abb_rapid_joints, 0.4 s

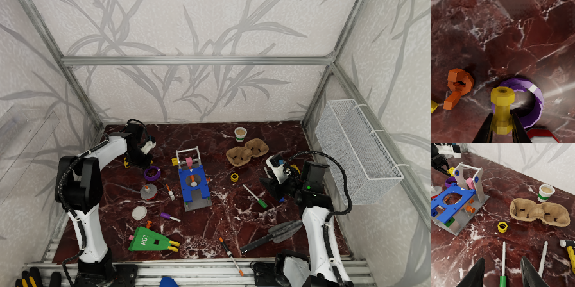R joints -14 56 39 -28 -45 -35, 284 -257 199, 66 56 -50, 64 -77 0, 42. L joints -6 118 88 -48 4 16, 431 244 54, 18 -9 -98, -38 -92 1, 21. Camera -121 -72 892, 63 0 -78, -1 -100 0
T_ROB_R: MoveAbsJ [-14.5,56.0,39.4,-28.4,-44.9,-35.3], vmax, fine, tool0;
T_ROB_R: g_MoveTo 42.4;
T_ROB_L: MoveAbsJ [-5.7,118.1,88.0,-48.4,4.0,15.9], vmax, fine, tool0;
T_ROB_L: g_MoveTo 21.3;

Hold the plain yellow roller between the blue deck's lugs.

T_ROB_R: g_MoveTo 41.7;
T_ROB_L: MoveAbsJ [2.7,105.6,72.7,-43.9,6.8,27.4], vmax, fine, tool0;
T_ROB_L: g_MoveTo 0.0;
